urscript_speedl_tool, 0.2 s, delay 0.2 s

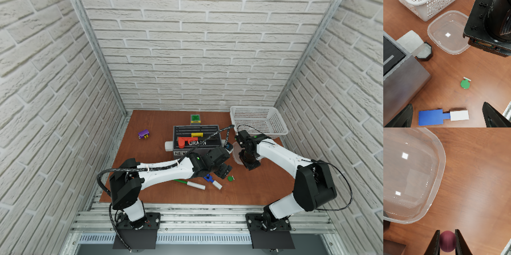R 318 763 392, 21 97 9, 35 1 -94, 19. L 159 688 364, 52 71 48, 68 -1 -73, 84. Camera 865, 1 76 65, 100 -2 0

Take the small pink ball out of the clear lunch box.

speedl(in_tool([-0.024, 0.107, 0.024, -0.02, 0.01, -0.02]), a=5) # right
rq_move(222) # right
speedl(in_tool([0.000, 0.000, 0.000, 0.00, 0.00, 0.00]), a=5) # left
rq_move(29) # left
